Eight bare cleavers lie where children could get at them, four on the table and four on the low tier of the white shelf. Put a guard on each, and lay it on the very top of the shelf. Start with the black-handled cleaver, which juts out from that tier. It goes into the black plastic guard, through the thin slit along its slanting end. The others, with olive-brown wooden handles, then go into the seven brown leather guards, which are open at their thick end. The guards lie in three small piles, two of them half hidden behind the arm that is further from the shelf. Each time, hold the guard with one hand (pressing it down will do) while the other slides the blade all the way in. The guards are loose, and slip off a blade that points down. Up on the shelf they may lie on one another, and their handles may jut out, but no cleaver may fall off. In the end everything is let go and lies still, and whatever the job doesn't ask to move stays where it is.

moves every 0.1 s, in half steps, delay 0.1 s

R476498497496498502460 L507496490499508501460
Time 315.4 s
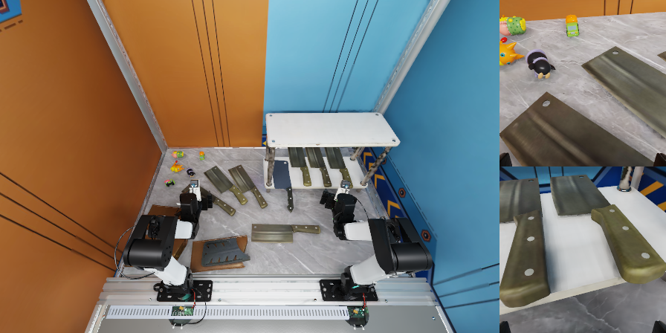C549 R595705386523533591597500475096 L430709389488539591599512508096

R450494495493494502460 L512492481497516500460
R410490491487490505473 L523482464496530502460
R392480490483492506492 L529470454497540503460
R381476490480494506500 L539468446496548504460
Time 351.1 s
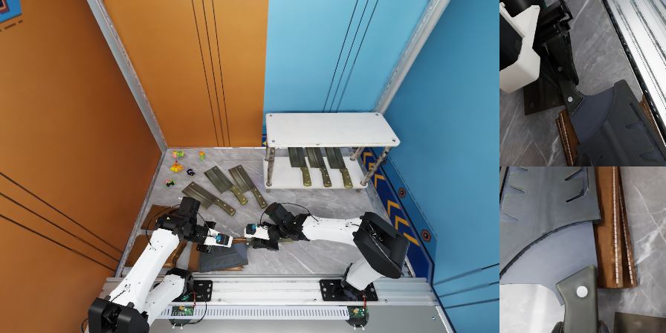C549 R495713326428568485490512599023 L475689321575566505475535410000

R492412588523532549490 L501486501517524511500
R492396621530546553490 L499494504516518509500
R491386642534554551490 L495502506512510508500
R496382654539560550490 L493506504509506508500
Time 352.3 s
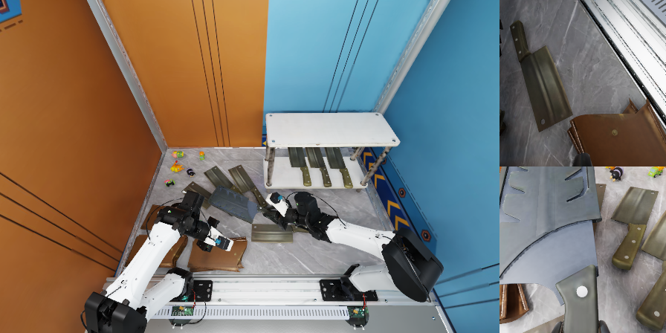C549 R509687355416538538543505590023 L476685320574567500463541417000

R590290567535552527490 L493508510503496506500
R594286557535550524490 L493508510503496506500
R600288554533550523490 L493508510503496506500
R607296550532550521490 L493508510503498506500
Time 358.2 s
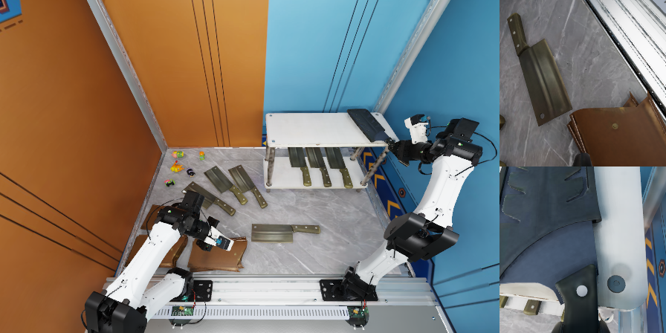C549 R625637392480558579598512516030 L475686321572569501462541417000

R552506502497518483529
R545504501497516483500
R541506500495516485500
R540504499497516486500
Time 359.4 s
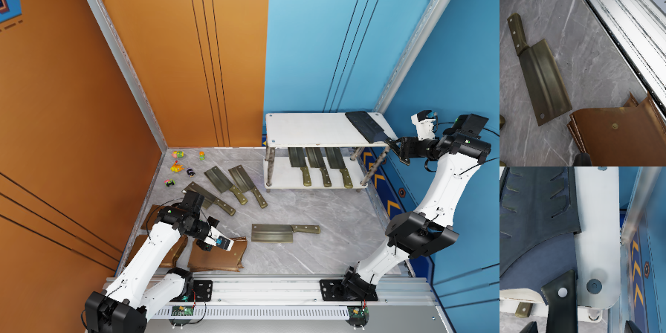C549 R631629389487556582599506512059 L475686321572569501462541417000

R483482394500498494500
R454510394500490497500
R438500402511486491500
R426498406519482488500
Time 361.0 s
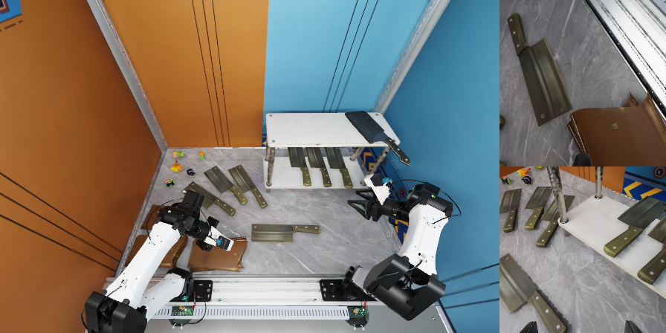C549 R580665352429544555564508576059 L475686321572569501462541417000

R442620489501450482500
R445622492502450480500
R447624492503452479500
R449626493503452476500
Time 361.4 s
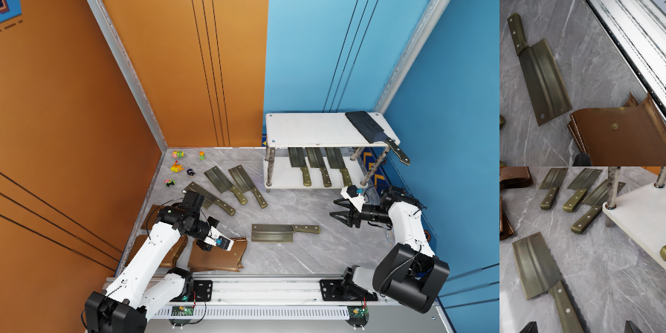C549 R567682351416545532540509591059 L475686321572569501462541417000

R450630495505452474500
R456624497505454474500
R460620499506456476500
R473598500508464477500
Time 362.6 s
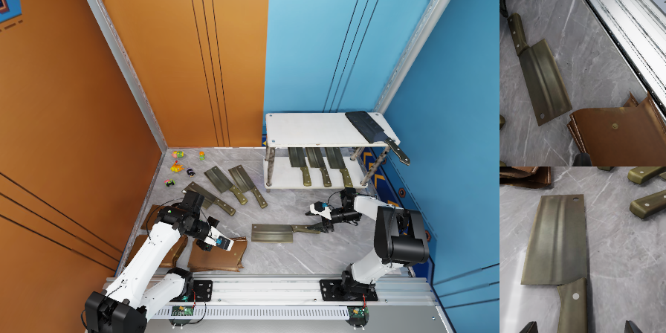C549 R551707351413550502503502600059 L475686321572569501462541417000

R514520485495498485500
R514520485494498486500
R514520485494498486500
R514520485494498486500
R514520485494498486500
R514520485494498486500
R512518487495498487500
R509514487495500490500
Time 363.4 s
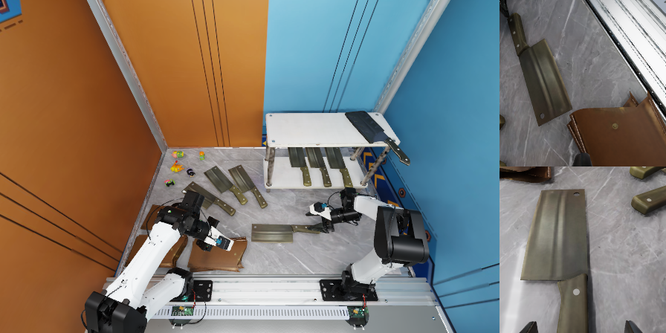C549 R552709350415553501503502600059 L475686321572569501462541417000

R507510490496500493500
R505506491
R503502494
R503500494
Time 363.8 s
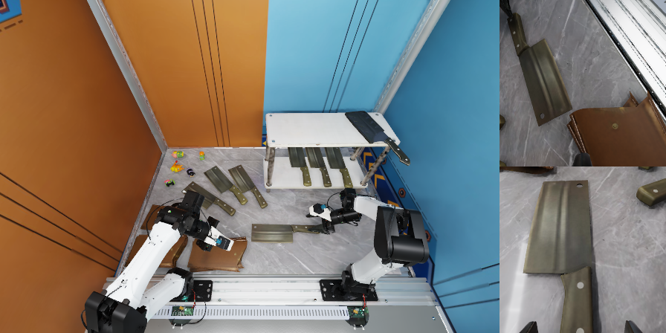C549 R553710350417555500502503600059 L475686321572569501462541417000

R503500494
R503500494
R503500494
R503500494
R503500494
R503500494
R496518493 L499518510506496497500
R487534491501500499500 L495536520511494494500
R484552494 L486574515508490494500
R483560503507500498500 L478598509504486496500
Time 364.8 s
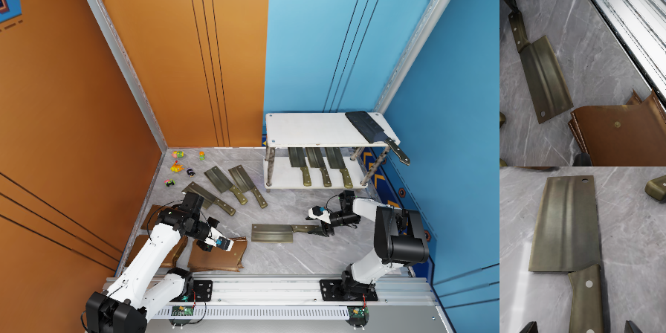C549 R551714346417555498501505600059 L474692322572569504465542416000

R486556515507500498500 L480604501504490496500
R489548520510502498500 L484596499504492496500
R495528523510502498500 L492576500504496496500
R499514518507502498500 L497560500504500496500
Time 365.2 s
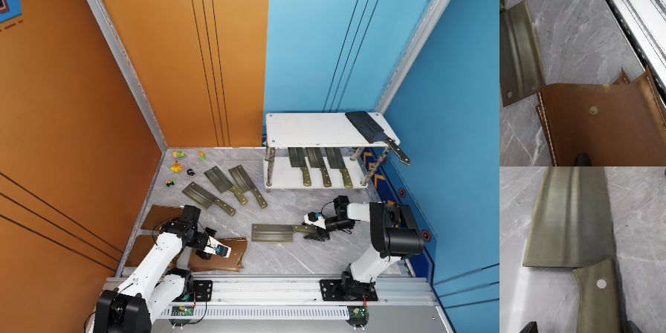C549 R549722346417556498501504600059 L470709320571570507471538412000

R501506517506502500500 L501540501504502496500
R499504513 L503530500504502496500
R499504510 L503522497503502494500
R499504510 L503520494500502494500
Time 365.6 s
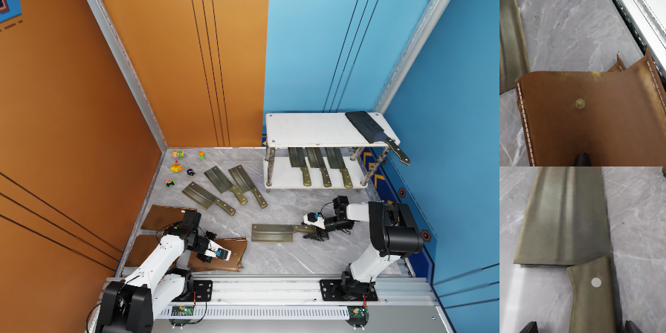C549 R549722347417556500501502600059 L470715321571570507471539413000

R499504507 L497528486494500500500
R499504507 L489534479490500507500
R499504507 L483542471488500513500
R499502507 L475552463485500519500
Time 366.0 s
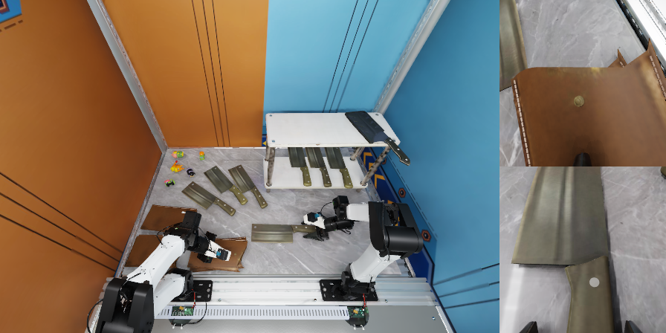C549 R549722347417556500501501600059 L470716321571570507471539413000

R499502507 L475550466486498517500
R499502507 L476548467486498517500
R499502507 L478546465486500517500
R499502507 L478546465486500517500
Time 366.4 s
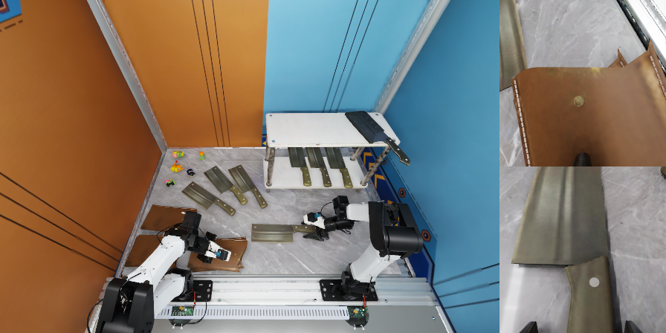C549 R549722347417556500501502600059 L470716321572569508471539413000

R499502507 L476546467486500517500
R500502506 L476546467486498517500
R499502504 L476546467486498517500
R499502504 L478546465486500517500
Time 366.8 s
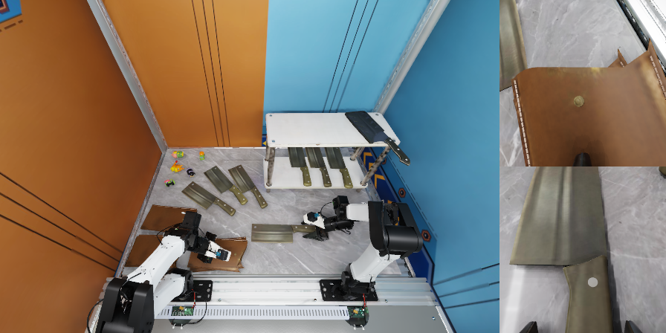C549 R549722347417556500502503600059 L470716321572569508471540413000

R500502506 L476546467486500517500
R502502504 L476546467486500517500
L476546467486498517500
L478546465486500517500
L478546465486500517500
L476546467486500517500
L476546467486498517500
L476546467486498517500
L478546465486500517500
L476546464485500519500
L476546467486500517500
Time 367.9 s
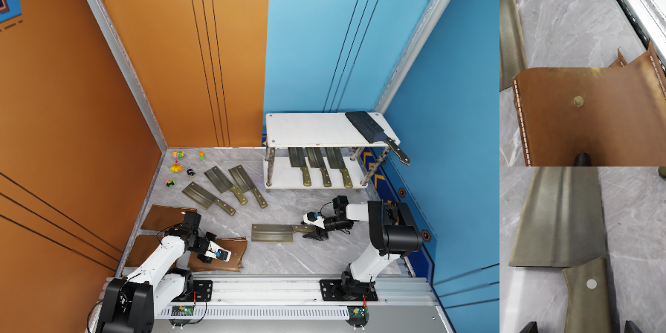C549 R549722348417555500502503600059 L470716321572569508471540413000

R501502501503500497460 L476546467486498517500
R501502501503500497460 L476546467485498519500
R503502503503500497460 L478546465485500519500
R501502499500500497469 L476546467486498517500
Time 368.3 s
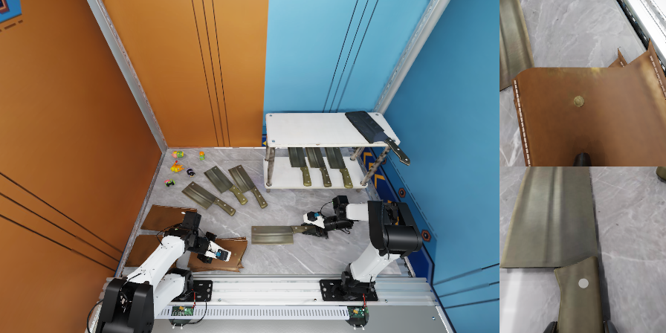C549 R549722348417555501502501600032 L470716321572569508471540413000

R501502499500500497469 L476546467486498517500
R501502499500500497468 L476546467485498519500
L476546467485498519500
L476546467485498519500
L476546467485498519500
L476546467485498519500
R498470487496498513490 L476546467485498519500
R495440476494494527490 L476546467485498519500
R505416477487498534490 L476546467485498519500
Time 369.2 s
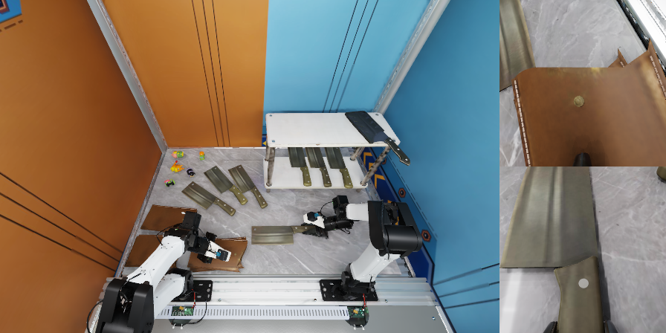C549 R549722347417556499500501600032 L470716321572569508471540413000

R511394480483504542490 L476546467485498519500
R517390499489514539490 L476546467485498519500
R516390512496520534490 L475546466485498519500
R486400492494524527490 L476546467485498519500
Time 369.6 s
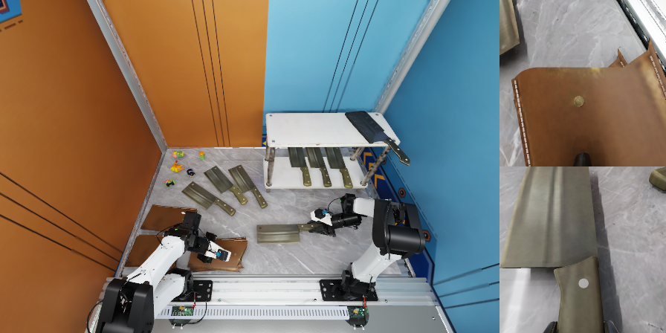C549 R556715348416554500502503600032 L470716321572569508471540413000

R457404473494526521490 L476546467485498519500
R438418443492524517490 L476546467485498519500
R434436425491518516490 L476546467485498519500
R460458408488510513490 L475546466485498519500
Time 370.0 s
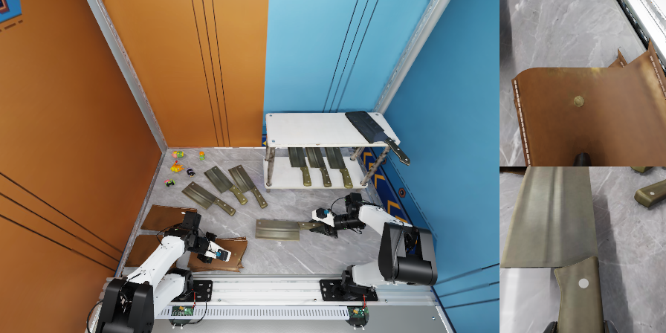C549 R551706342417556509510498600032 L470716321572569508471540413000

R485474396488506510490 L476546467485498519500
R492490389485500508490 L476546467485498519500
R487502384485496505490 L476546467485498519500
R479504402486494503490 L476546467485498519500
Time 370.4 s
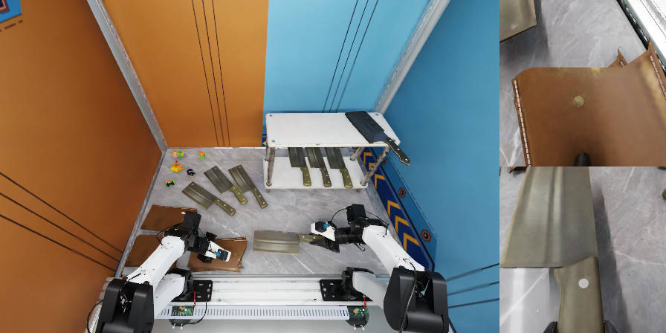C549 R552707327421561509511499599032 L470716321572569508471540413000

R477502422487494505490 L475546466485498519500
R478492450489496509490 L476546467485498519500
R480484468488502516490 L476546467485498519500
R481480482488504519490 L476546467485498519500
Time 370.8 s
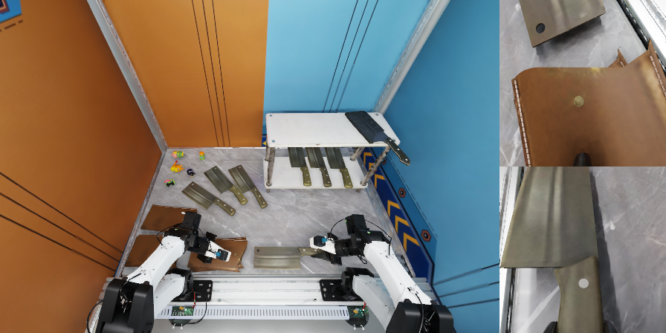C549 R552710319426566506507498600032 L470716321572569508471540413000

R480478484489504520490 L476546467485498519500
R480478487492502520490 L475546466485498519500
R480476487492502520490 L475546466485498519500
R480476487492502520490 L476546467485498519500
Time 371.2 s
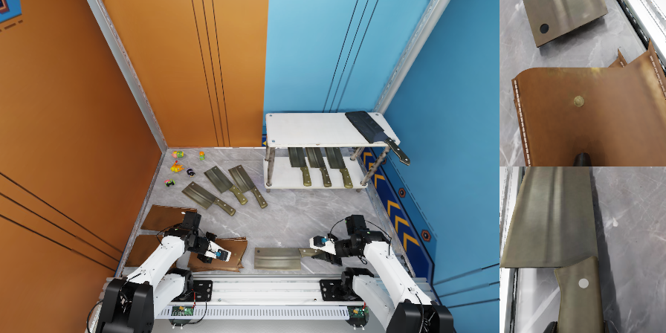C549 R552710319426567506508500600032 L470716321572569508471540413000

R478476488494502521490 L476546467485498519500
R478476488494502521490 L475546466485498519500
R478476488494502521490 L476546467485498519500
R478476488494502521490 L475546466485498519500
R478476488494502521490 L475546466485498519500
R478476488494502521490 L475546466485498519500
R478476488494502521490 L476546467485498519500
R478476491495502520490 L475546466485498519500
R480476495498500520490 L476546467485498519500
R480476498499500518490 L476546467485498519500
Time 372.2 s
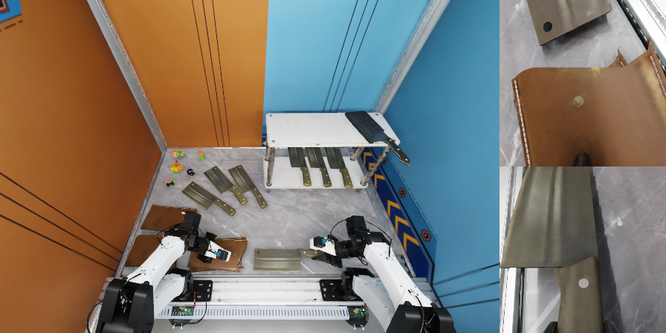C549 R552710318425566505509502600032 L470716321572569508471540413000

R480476498499500518490 L475546466485498519500
R480478498499500518490 L475546466485498519500
R482478499499500518490 L476546467485498519500
R482478499501498520490 L475546466485498519500
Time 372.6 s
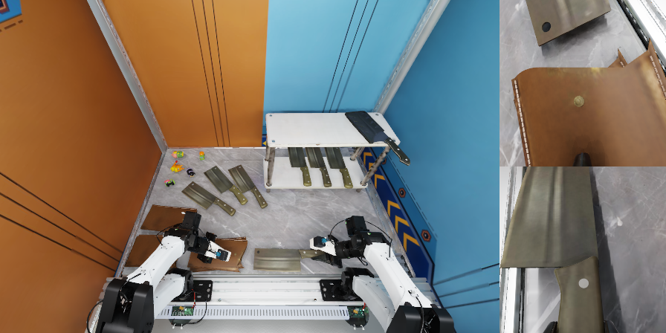C549 R552710318425566505509503600032 L470716321572569508471540413000

R482478499501498520490 L475546466485498519500
R480478498502498518490 L476546467485498519500
R480478498502498518490 L475546466485498519500
R482478499502498518490 L476546467485498519500
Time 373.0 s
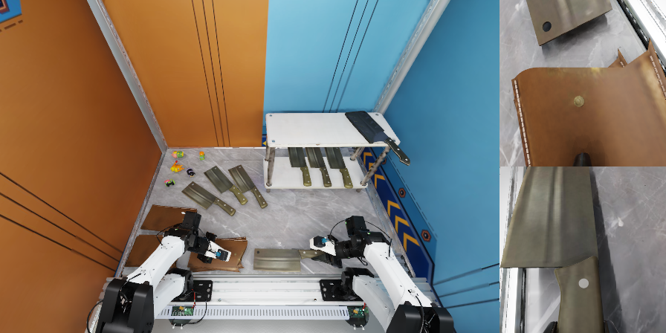C549 R551710318425566505509503600032 L470716321572569508471540413000

R482478499501498517490 L475546466485498519500
R482478499501498517490 L475546466485498519500
R482478499501498517490 L475546466485498519500
R483478501501498517490 L475546466485498519500
R483478501501498517490 L475546466485498519500
R483478501501498517490 L475546466485498519500
R482478499502498518490 L476546467485498519500
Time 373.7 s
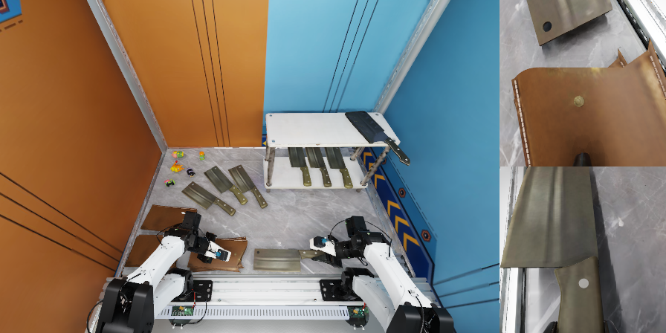C549 R551710317425566505509503600032 L470716321572569508471540413000

R482476502502498518490 L476546467485498519500
R483478501502498515490 L475546466485498519500
R483480501502498515490 L475546466485498519500
R486480501503498514490 L476546467485498519500
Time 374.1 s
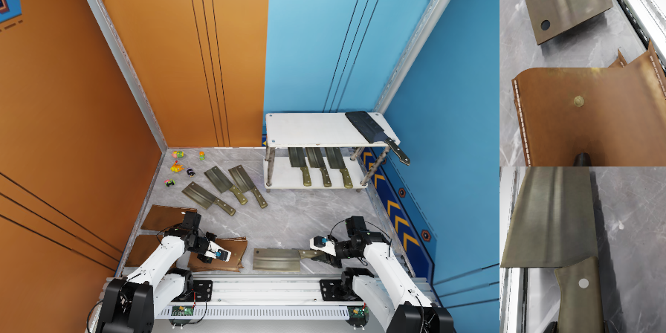C549 R551709317424565505509504600032 L470716321572569508471540413000

R486480501503500514490 L475546466485498519500
R486482501503500514490 L475546466485498519500
R486482501503498514490 L475546466485498519500
R486482501501498514490 L475546466485498519500
R486482501501498514490 L476546467485498519500
R486482501501498514490 L475546466485498519500
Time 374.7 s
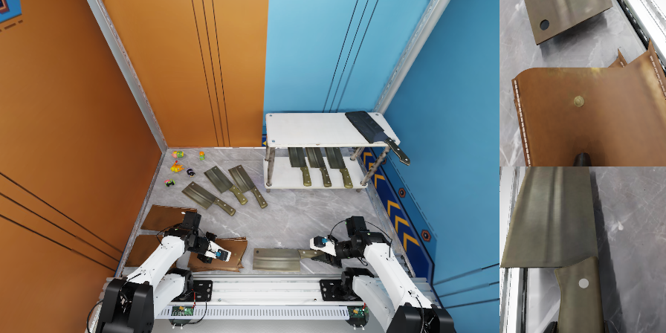C549 R551709317424565505509503600032 L470716321572569508471540413000

R486482501502498513490 L475546466485498519500
R486482501503498514490 L476546467485498519500
R486482501503498514490 L475546466485498519500
R487482502503500514490 L475546466485498519500
R486482501502498513490 L475546466485498519500
R486482501503498514490 L475546466485498519500
R486482501503498514490 L475546466485498519500
R487482502503500514490 L475546466485498519500
R486482501502498513490 L475546466485498519500
R486482501502498513490 L475546466485498519500
R486482501503498514490 L476546467485498519500
R487482502503500514490 L475546466485498519500
R486482501503498514490 L475546466485498519500
R486482501503498514490 L475546466485498519500
R476486502502500513490 L475546466485498519500
R468490503502504510490 L475546466485498519500
R462494506503506508490 L476546467485498519500
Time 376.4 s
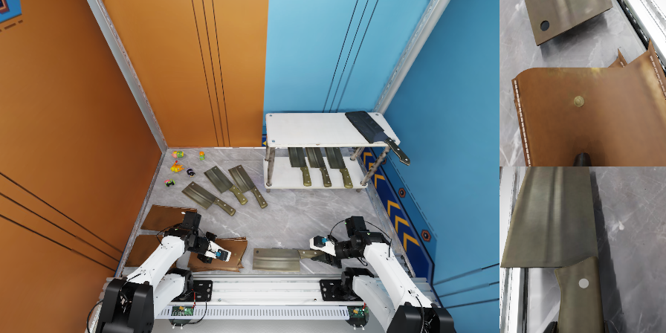C549 R549710316424565503508505600032 L470716321572569508471540413000

R465496511502510507490 L475546466485498519500
R478494521502512504490 L475546466485498519500
R490496526502512504490 L475546466485498519500
R494492527504510504490 L475546466485498519500
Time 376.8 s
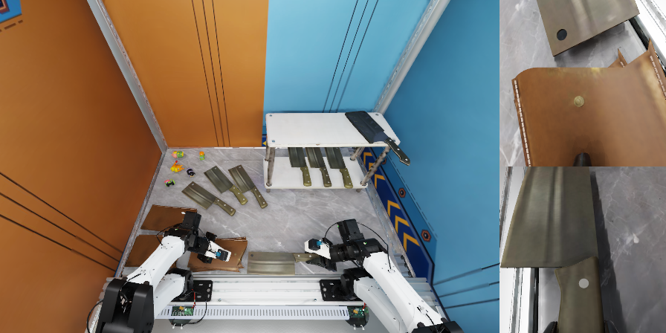C549 R545710315423564503510507599032 L470716321572569508471540413000

R495492523509506505490 L475546466485498519500
R495490520510504504490 L475546466485498519500
R495492520510502504490 L475546466485498519500
R495490520510500504490 L475546466485498519500
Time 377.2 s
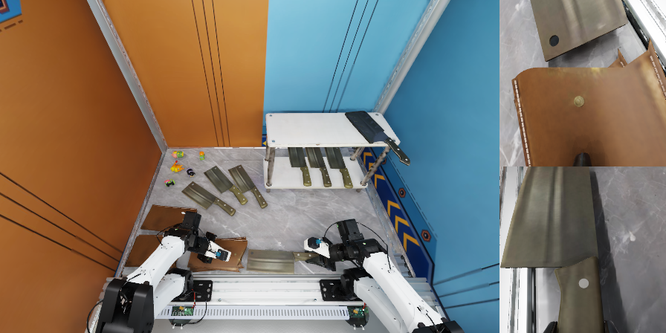C549 R545710315423564504512508599032 L470716321572569508471540413000

R495490520510500504490 L475546466485498519500
R495490517510500504490 L475546466485498519500
R495488520513500504490 L475546466485498519500
R495488520513500504490 L475546466485498519500
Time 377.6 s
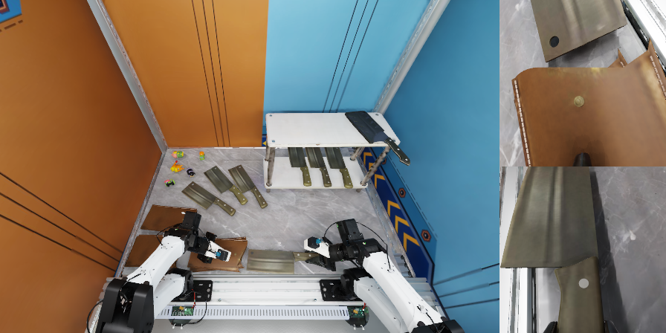C549 R546711315423564504512509599032 L470716321572569508471540413000

R495488520513500504490 L475546466485498519500
R495488520513500504490 L475546466485498519500
R495488520513500504490 L475546466485498519500
R495488517513500504490 L475546466485498519500
R496490513509500503490 L475546466485498519500
R496494507 L475546466485498519500
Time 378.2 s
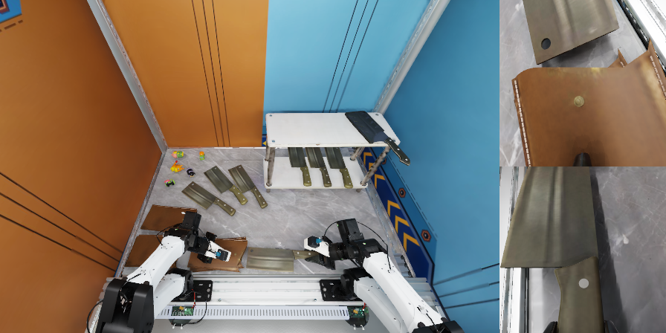C549 R545710317423563507512504599032 L470716321572569508471540413000

R499496504 L475546466485498519500
R499496504 L475546466485498519500
R499496504 L475546466485498519500
R497496503 L475546466485498519500
R497496503 L475546466485498519500
R499496504 L475546466485498519500
R499496504 L475546466485498519500
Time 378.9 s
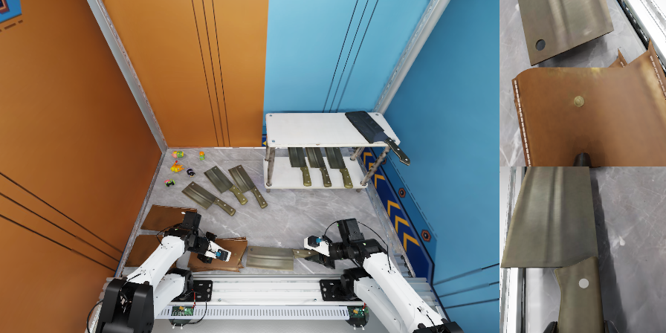C549 R545710318422563507513504599032 L470716321572569508471540413000

R500496503 L475546466485498519500
R497498506503500500490 L475546466485498519500
R497500509504502496490 L475546466485498519500
R493496510506502497490 L475546466485498519500
R490494510 L475546466485498519500
R489494512 L475546466485498519500
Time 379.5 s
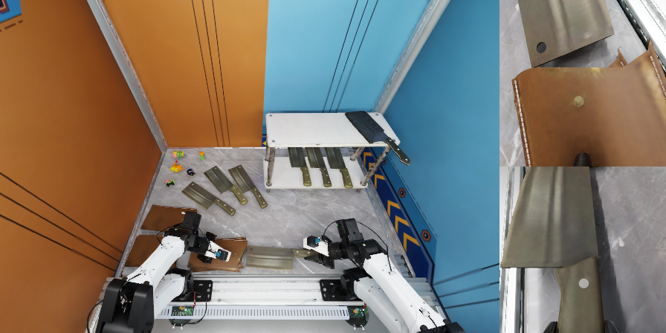C549 R544709318423564508513503599032 L470716321572569508471540413000

R488496513 L475546466485498519500
R488496516504504501490 L475546466485498519500
R488496516506504500490 L475546466485498519500
R488498516507504501490 L475546466485498519500
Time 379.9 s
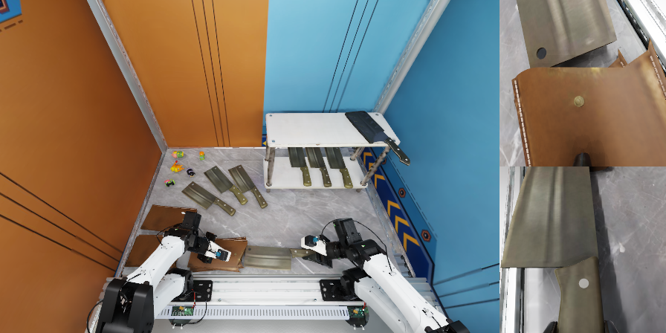C549 R542709318423564508513503599032 L470716321572569508471540413000

R486498515507504501490 L475546466485498519500
R486498517507504501490 L475546466485498519500
R485496519507504501490 L475546466485498519500
R485496519507506501490 L475546466485498519500
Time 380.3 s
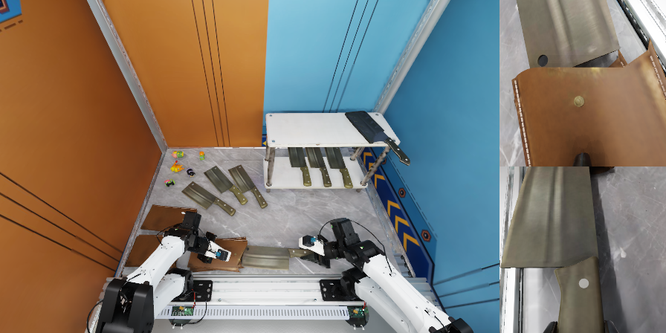C549 R540709318423563508513503599032 L470716321572569508471540413000

R485496519507506501490 L475546466485498519500
R487498520507506501490 L475546466485498519500
R485498522507506501490 L475546466485498519500
R484496523509504503490 L475546466485498519500
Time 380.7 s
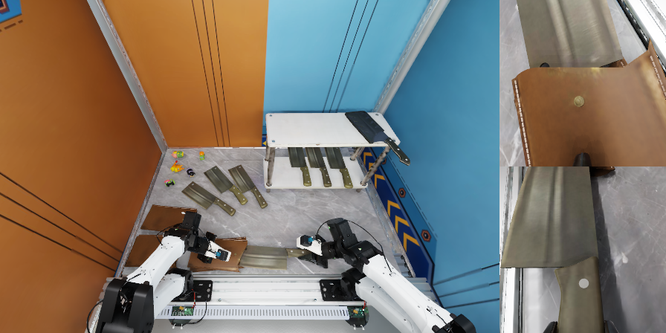C549 R539710318423563508514504599032 L470716321572569508471540413000

R484496523510504501490 L475546466485498519500
R484496523510504501490 L475546466485498519500
R485496525511504502490 L475546466485498519500
R485496525511506502490 L475546466485498519500
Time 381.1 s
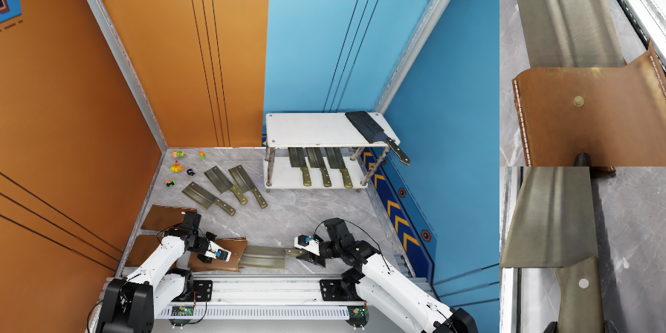C549 R537710318423564507513504599032 L470716321572569508471540413000

R484496526511506502490 L475546466485498519500
R483494525513504504490 L475546466485498519500
R481494526513504504490 L475546466485498519500
R481494526513506504490 L475546466485498519500
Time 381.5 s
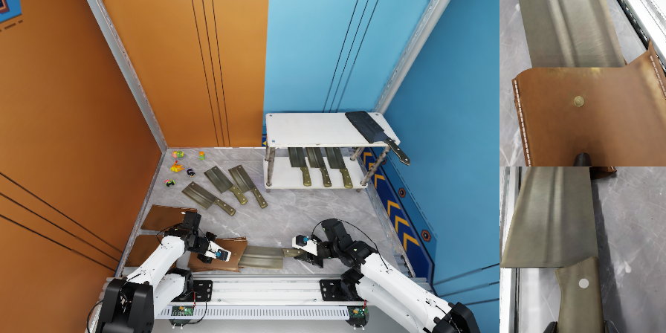C549 R535711319423564508513504599032 L470716321572569508471540413000

R481492526513506504490 L475546466485498519500
R487490526513506504490 L475546466485498519500
R491490527513506504490 L475546466485498519500
R491490527513506504490 L475546466485498519500
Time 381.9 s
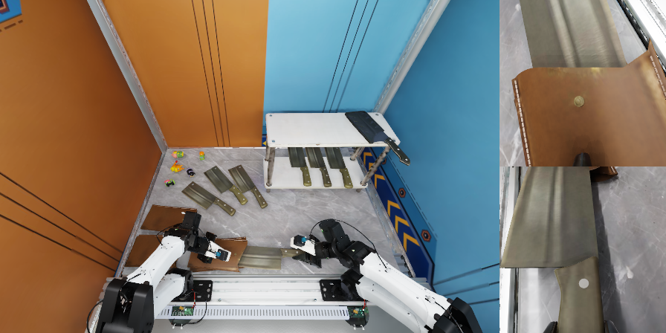C549 R534711319423563508513504599032 L470716321572569508471540413000

R491490527513506504490 L475546466485498519500
R491490527513506504490 L475546466485498519500
R491490527513506504490 L475546466485498519500
R491490527513506504490 L475546466485498519500
R491490527513506504490 L475546466485498519500
R491490527513506504490 L470552461482498522500
R491490527513506504490 L467558456480498525500
R491490527513506504490 L463562452478498529500
R491490527513506504490 L458568445476498532500
R507488525513506504490 L454572441474498533500
R522486523513506504490 L451576438473498538500
R535484519511504502490 L451576438473498538500
R543486510510500501490 L451576438473498538500
R541484497507492501490 L451576438473498538500
